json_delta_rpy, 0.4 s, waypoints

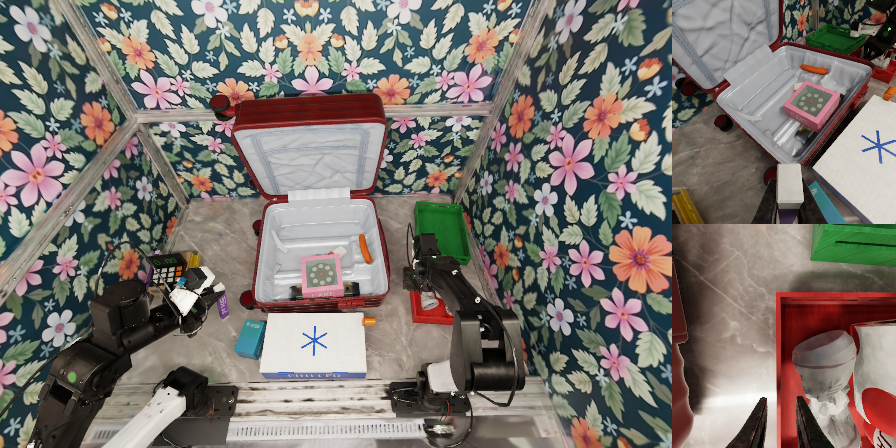R 301 -314 72, 34 -4 -94, -10 -100 1, 22. L 164 197 310, 70 -54 -46, -68 -70 -22, 14. Camera -135 -72 897, 64 0 -77, -2 -100 -2

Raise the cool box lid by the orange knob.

{"right": {"position": {"x": -58.3, "y": 1.4, "z": 44.5}, "rotation": {"roll": -7.7, "pitch": -4.8, "yaw": 23.4}, "grip": 0.33}, "left": {"rotation": {"roll": 0.0, "pitch": -0.1, "yaw": 0.1}, "grip": 0.00}}
